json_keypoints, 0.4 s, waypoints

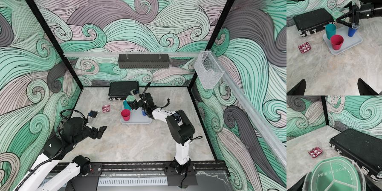R 441 25 179, 59 76 -28, 78 -62 -7, 74. L 200 195 249, 71 -38 -59, -47 -88 0, 88. Camera -122 -56 898, 64 -2 -77, -1 -100 1
{"right": {"points": [370.6, -66.3, 212.5, 404.5, 54.3, 182.4, 477.4, -4.2, 176.3]}, "left": {"points": [114.8, 241.3, 320.6, 174.3, 148.0, 249.6, 225.3, 242.6, 249.2]}}

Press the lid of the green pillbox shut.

{"right": {"points": [365.1, -56.2, 199.8, 402.2, 54.8, 150.2, 466.4, 1.4, 149.1]}, "left": {"points": [114.7, 241.0, 320.3, 174.2, 147.6, 249.2, 225.4, 243.0, 249.0]}}
